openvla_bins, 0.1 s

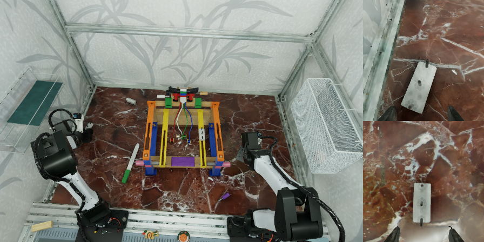R 308 164 986, 23 13 96, 89 38 -26, 50. L -494 54 1103, -2 -24 97, 100 -2 2, 54. Camera 967, 0 -57 -82

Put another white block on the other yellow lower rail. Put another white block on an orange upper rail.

128 128 128 128 128 128 140 128 127 131 128 127 127 151
